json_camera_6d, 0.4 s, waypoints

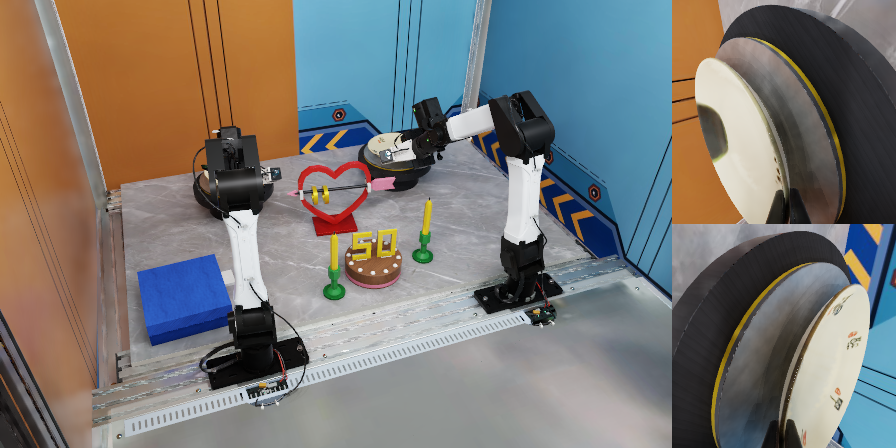R 196 -190 1597, -31 13 94, -27 -96 4, 5. L -262 -103 1484, -15 11 98, 14 99 -9, 4. Camera 920, 0 -80 -60
{"right": {"position": [0.196, -0.190, 1.597], "rotation": [-0.911, 0.241, -0.334, -0.271, -0.962, 0.044], "gripper": 0.005}, "left": {"position": [-0.262, -0.103, 1.484], "rotation": [0.978, -0.128, 0.167, 0.144, 0.986, -0.088], "gripper": 0.004}}

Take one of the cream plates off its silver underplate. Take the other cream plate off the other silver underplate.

{"right": {"position": [0.211, -0.210, 1.577], "rotation": [-0.927, 0.219, -0.303, -0.247, -0.967, 0.055], "gripper": 0.000}, "left": {"position": [-0.275, -0.124, 1.461], "rotation": [0.972, -0.139, 0.188, 0.155, 0.985, -0.074], "gripper": 0.000}}
